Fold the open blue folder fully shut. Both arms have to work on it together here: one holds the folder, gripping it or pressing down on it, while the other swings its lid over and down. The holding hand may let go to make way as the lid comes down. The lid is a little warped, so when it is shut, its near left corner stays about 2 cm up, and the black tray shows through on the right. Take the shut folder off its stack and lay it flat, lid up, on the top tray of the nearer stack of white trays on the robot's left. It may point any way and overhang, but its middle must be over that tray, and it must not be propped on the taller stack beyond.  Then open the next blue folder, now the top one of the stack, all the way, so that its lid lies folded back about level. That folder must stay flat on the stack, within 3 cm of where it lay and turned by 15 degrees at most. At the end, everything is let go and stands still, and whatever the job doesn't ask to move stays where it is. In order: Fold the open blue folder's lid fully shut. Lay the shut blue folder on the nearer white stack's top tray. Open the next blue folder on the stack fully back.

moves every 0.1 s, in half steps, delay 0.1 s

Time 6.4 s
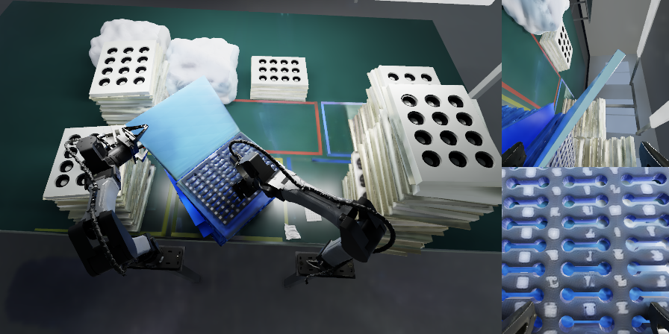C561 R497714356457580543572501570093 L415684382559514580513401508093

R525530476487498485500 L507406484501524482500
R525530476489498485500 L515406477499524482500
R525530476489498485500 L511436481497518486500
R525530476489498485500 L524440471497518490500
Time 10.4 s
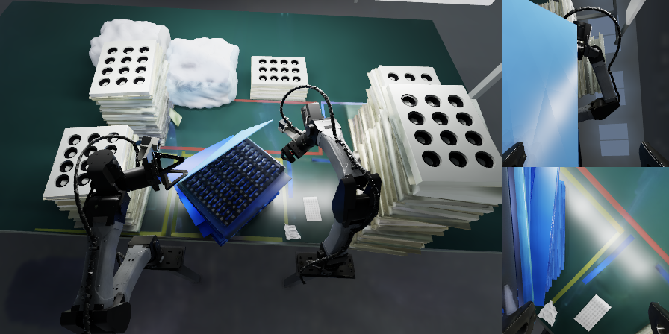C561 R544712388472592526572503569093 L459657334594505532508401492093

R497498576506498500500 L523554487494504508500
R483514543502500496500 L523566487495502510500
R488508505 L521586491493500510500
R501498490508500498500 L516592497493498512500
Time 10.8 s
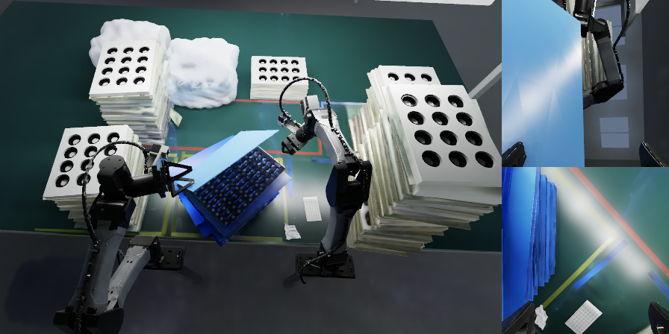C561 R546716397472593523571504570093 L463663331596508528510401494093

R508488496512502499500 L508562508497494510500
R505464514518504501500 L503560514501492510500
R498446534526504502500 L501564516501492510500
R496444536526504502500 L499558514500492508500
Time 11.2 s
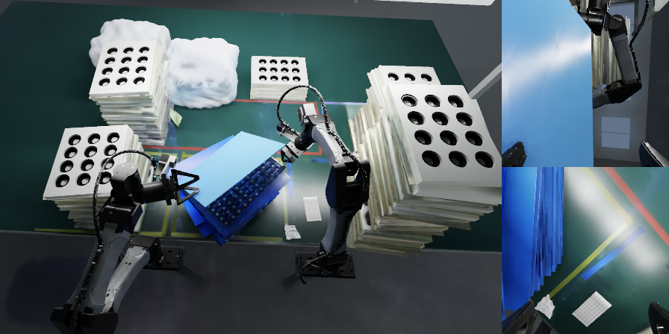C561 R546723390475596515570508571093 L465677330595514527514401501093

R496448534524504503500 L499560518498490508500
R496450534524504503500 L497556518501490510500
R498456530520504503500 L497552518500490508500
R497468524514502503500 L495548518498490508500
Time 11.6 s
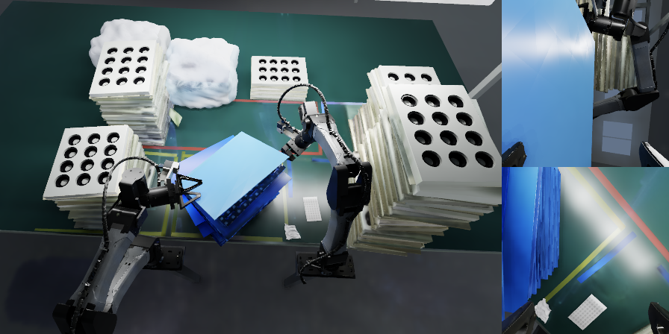C561 R546720391474595519570505571093 L465686331594518528517402505093

R497482516508502502500 L497540518500488508500
R499492510 L497536518500490508500
L497532516500490506500
L495522516500490504500
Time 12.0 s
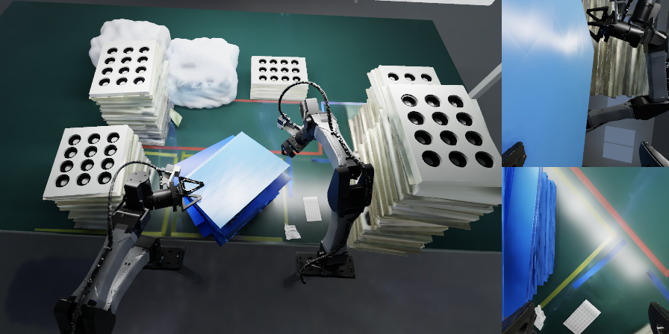C561 R545716395474593526571500571093 L465694332592522532520402509093

L497520514498492504500
L497516512498492504500
R500504498 L497516512498492504500
R500504498 L497520512496492504500
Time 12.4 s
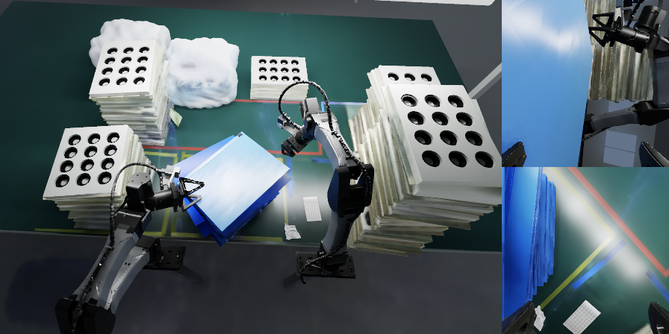C561 R545716395474593526571500570093 L464697334591523534521403511093

R500504498 L497522512496492504500
R500504498 L499516510496494504500
R500504498 L498512508498494504500
R500504498 L498506508
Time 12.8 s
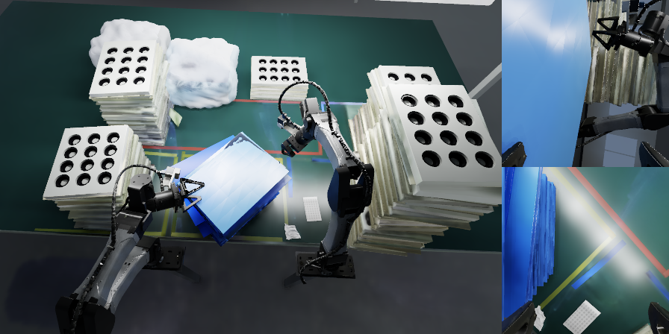C561 R545716395474593526571500570093 L464700334590525536521403512093

R500504498 L498506508
L498504506
L500504506
L500504504
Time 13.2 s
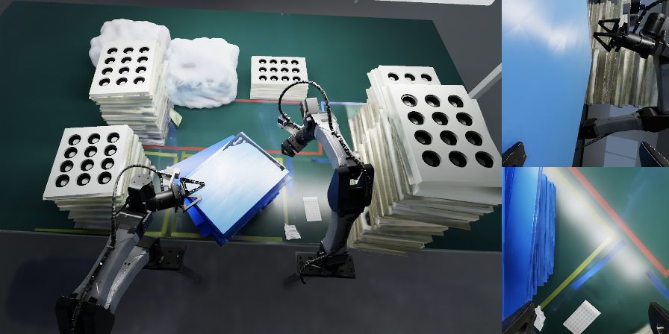C561 R545716395474593526571500570093 L464700335589525537522403513093

L500504504
L500504502
L500502502
hold
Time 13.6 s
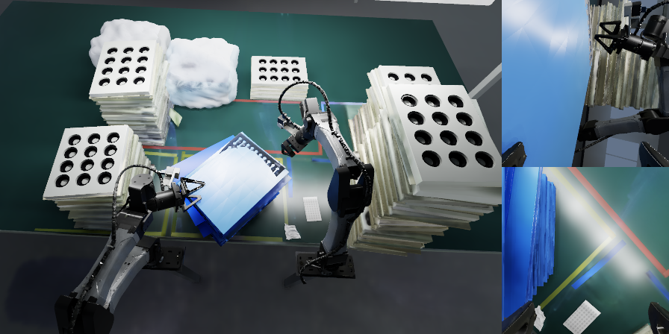C561 R545716395474593526571500570093 L464700335589526538523403513093

hold
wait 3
L482496505500496498473
L465492512502492496473
L439488518504486492486
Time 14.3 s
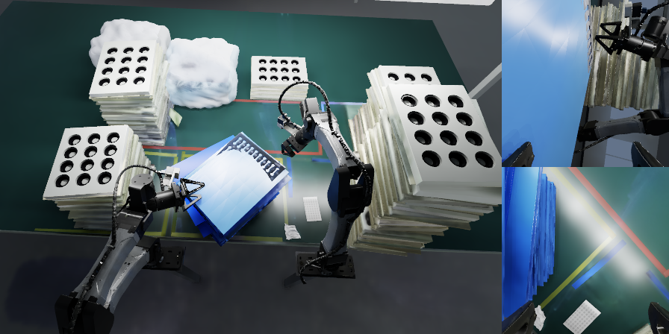C561 R545716395474593526571500570093 L463700336588526539522403514074

L427486512505486490500
R493504490 L424490505507488488500
R489504483 L428494498509490485500
R489504483 L457496489507500488500
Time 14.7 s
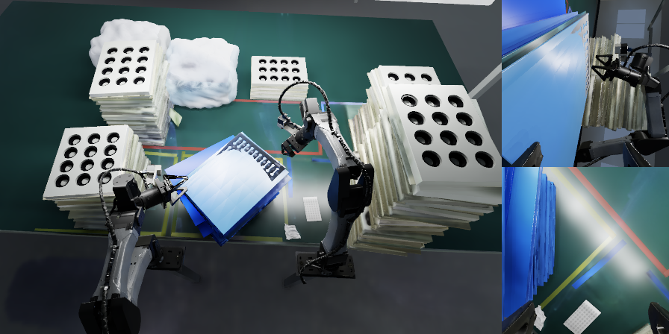C561 R546717394474593525571501570093 L449700342581522555516402515067

R485496483 L465516486505500488500
R479486483508500502500 L465536486507496488500
R483482487508500502500 L469534488505494488500
R479478487510500501500 L475542487508492492500
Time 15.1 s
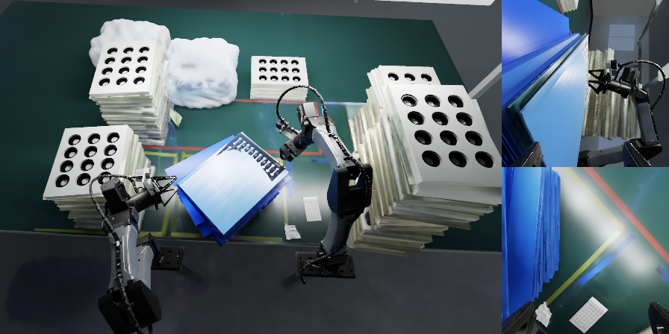C561 R544720390475594522571503570093 L440704343576517562509402516067

R477478487510500501500 L483544487514494495500
R471482484508500502500 L485548485514492497500
R465482484508500502500 L489540487514492501500
R461480488508502502500 L496510492514498503500
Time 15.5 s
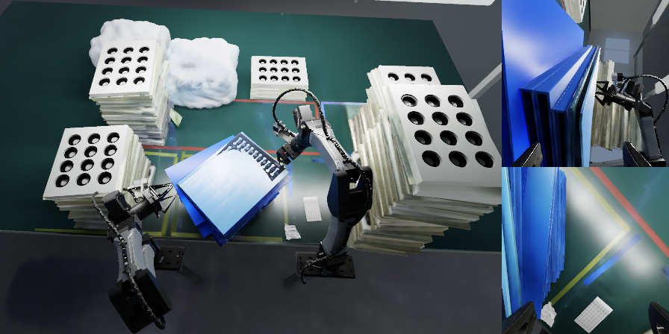C561 R541719388475594522571502570093 L436715342572515568505402517067

R457482487508502504500 L500494496512502501500
R453482483506500504500 L502486496510504499500
R451484481504500504500 L504488496508506498500
R449484481 L504492494504504496500
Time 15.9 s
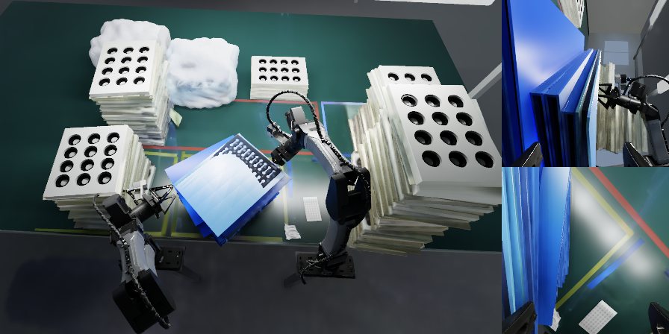C561 R536719386476594524572501570093 L436716342570514570507401513067

R449484477 L504494494504504496500
R461484482504500504500 L504496494
R463486484504500506500 L504496496
R467484486504500506500 L502496498
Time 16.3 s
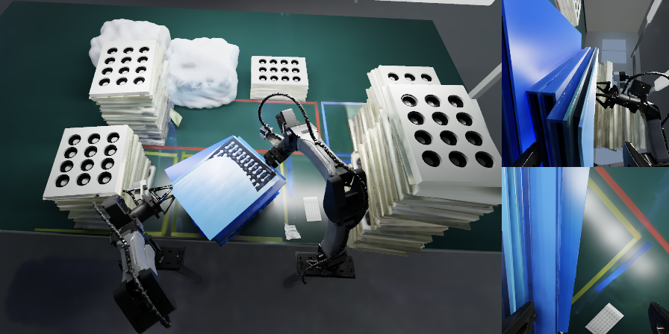C561 R530719384476594524572500570093 L436715341571512569506401511067

R465486484504500506500
R467486484504498506500
R471484486504498504500
R473484488504498504500
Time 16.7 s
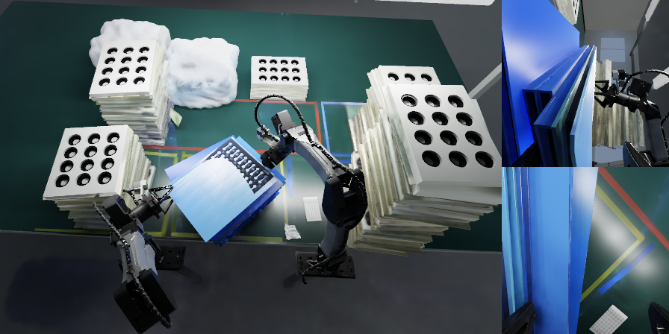C561 R527719383476594525572500569093 L436715341572511569505401510067

R471484486504498506500
R469484486504498506500
R469484486504498506500
R475484487504498506500
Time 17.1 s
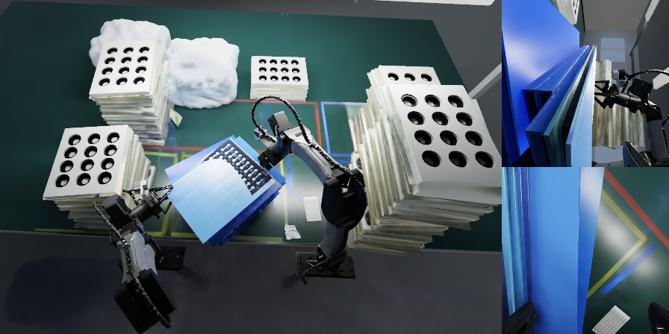C561 R524719382477594525572499569093 L436715341572511569505401510067

R479484489504498506500
R485484491504498506500
R486484493504496506500
R486484493504496506500
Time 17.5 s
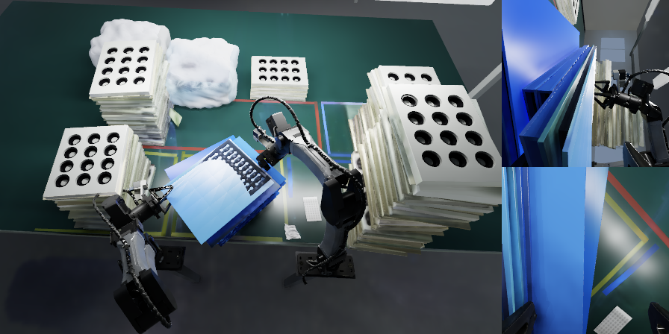C561 R523719381477594525573499569093 L436715341572511569505401510067

R486484493504496506500
R486486493504496506500
R490488497
R494492498
R496498502
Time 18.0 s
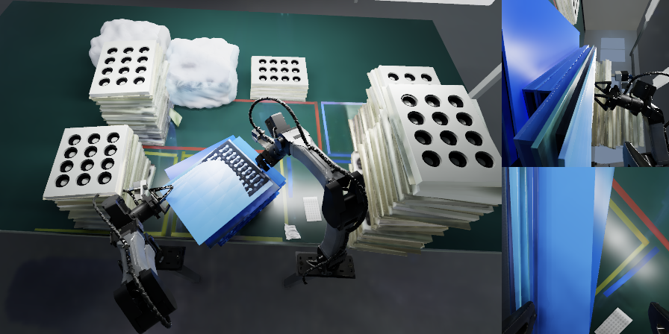C561 R522717380475593527572499570093 L436715341572511569505401510067

hold
hold
hold
R504502502
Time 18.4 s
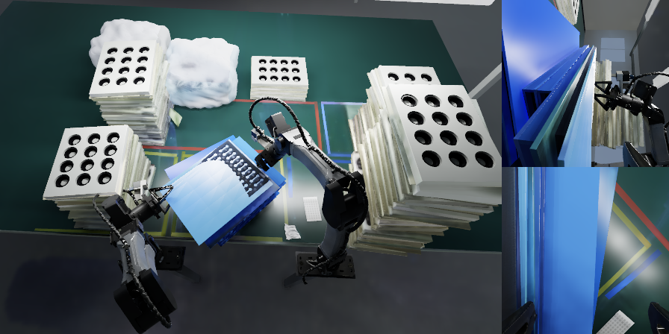C561 R521717380473593527571500570093 L436715341572511569505401510067

R504502502
R504502502
R504502502 L506506500494500506500
R504502502 L510510499489500511500
R504502502 L514514497483502519500
R504502502 L516514495479504523500
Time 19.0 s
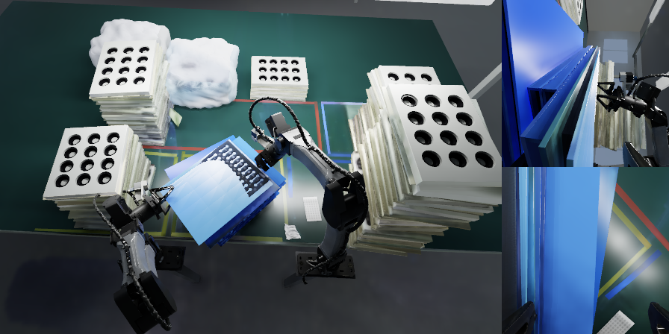C561 R521717380473593527571500570093 L437716341571515568507401514067

R504502502 L509516489476504529500
R504502502 L505520482474504530500
R504502502 L494520474472506532500
R504502502 L492522466470508530500
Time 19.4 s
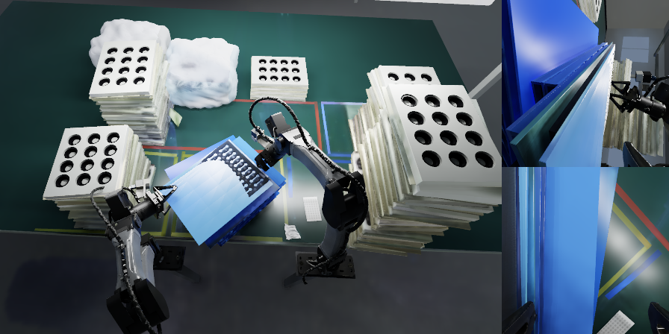C561 R521717380473593527571500570093 L438716340570530565520405523067

L490516461474510528500
L492512458479510521500
L494506460483510517500
L500492468488510509500
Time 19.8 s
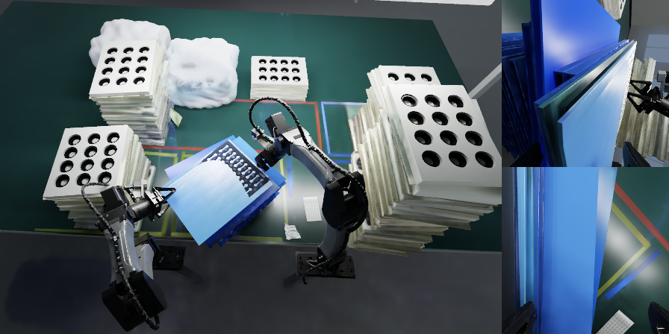C561 R521717380474593527571500570093 L435717337566545560531411532067

L502476474494510502500
L505478482498508500500
L507486486498506498500
L511494487498506498500
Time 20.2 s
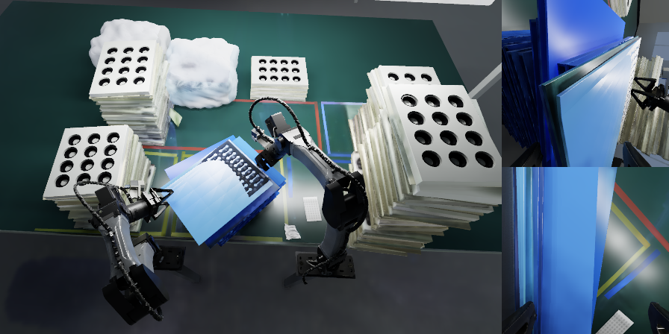C561 R521717380474593527571500570093 L434714334566548557535413534067

L510494491
L508494494
L506494494
L506494496
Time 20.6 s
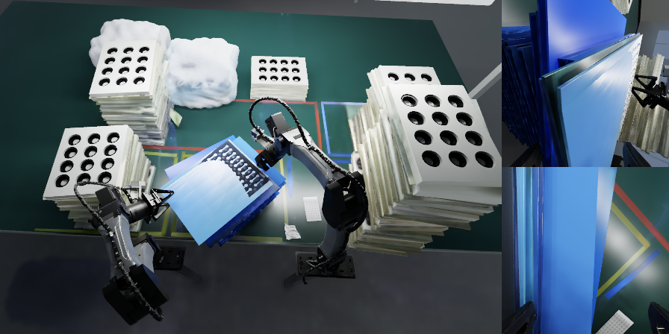C561 R521717380474593527571500570093 L435714333567549556535413535067

L504494498
L502496500
hold
hold
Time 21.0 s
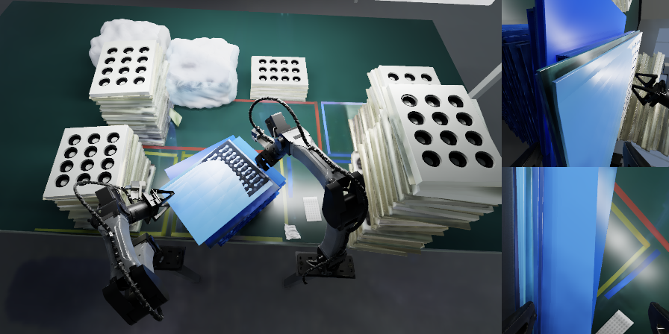C561 R521717380474593527571500570093 L435714333567549556535413534067

hold
hold
R498502498 L506492506506500494500
L513486511509500489500
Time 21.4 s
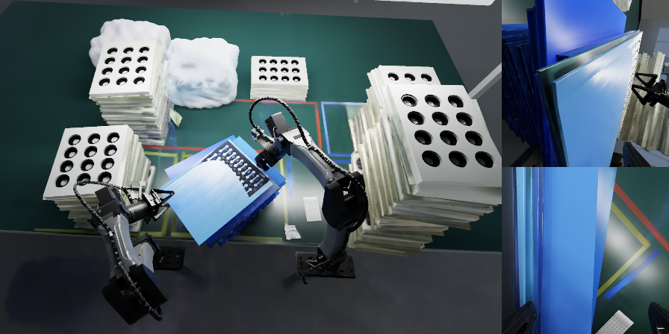C561 R521717380474593527571500570093 L435714333567549555535413534067

L517486515513500485500
R498500498 L519492515515500481500
L519500513513500479500
L517502511513500479500
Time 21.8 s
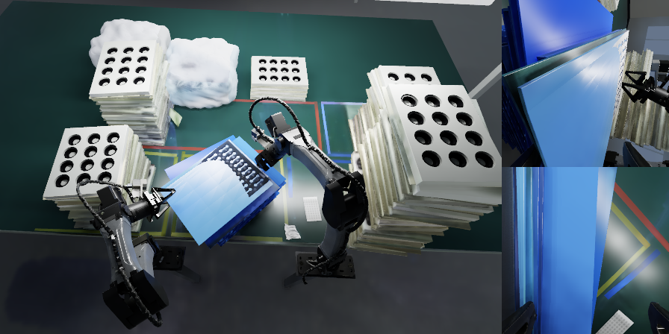C561 R521717380474593527571500570093 L437712335570541558530409528067

L515498513515502479500
R498500498 L515498513515502481500
L515498513513502481500
R496500498 L517498511513502483500
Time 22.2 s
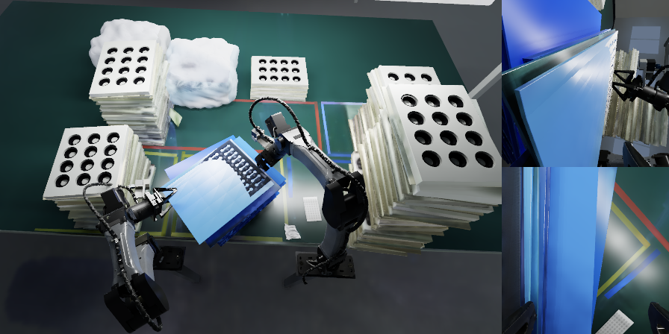C561 R521717380474593527572500570093 L439712336574532560523405523067

R494500496 L515498511511504483500
R494500496 L515498509509504485500
R492500494 L515498509507504486500
R492500494 L514498507509504487500
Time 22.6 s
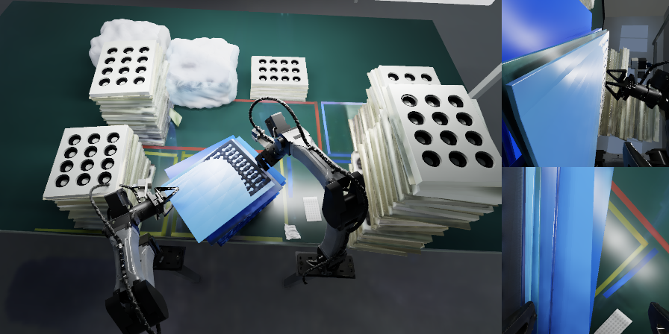C561 R522717381475593528572499569093 L441712337576525561517403518067

R492500494 L516498507509504487500
R492500494 L514496507509504487500
R494500496 L514496505507504488500
R496498496 L512494505505504488500
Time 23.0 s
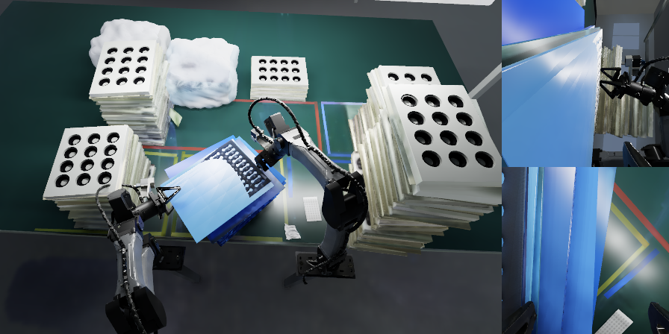C561 R521717380475593527572499570093 L443712338578519560513402514067

R498500496 L510496503506504492500
L508496502506502496500
L506498500504502498500
L506498500
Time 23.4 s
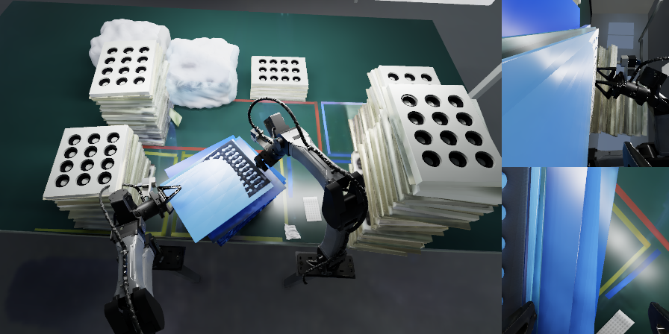C561 R520717380474593527572500570093 L444712339578516560510401514067

L504500500
hold
hold
hold
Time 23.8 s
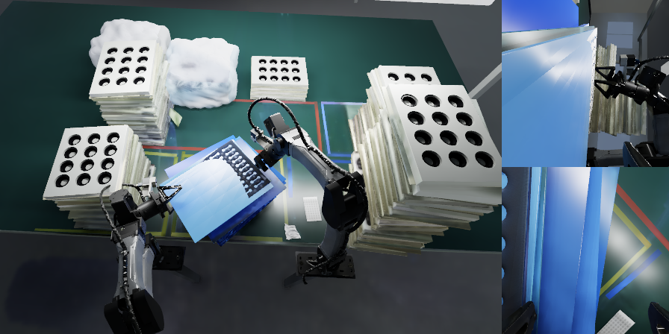C561 R520717380474593527572500570093 L444712339579515560509401513067

hold
hold
hold
hold
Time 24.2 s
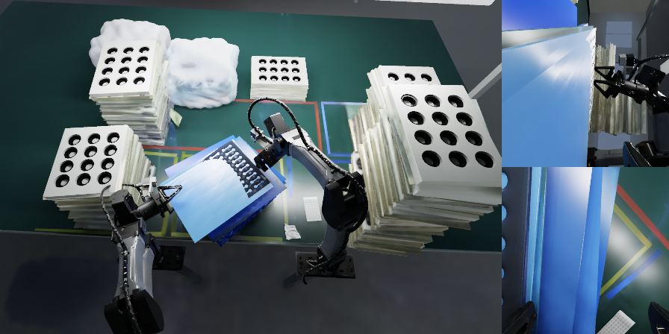C561 R520717380474593527572500570093 L444712339579515560509401512067

L504502502
L508504506498496502500
L511504509498494502500
L509502514496488502500
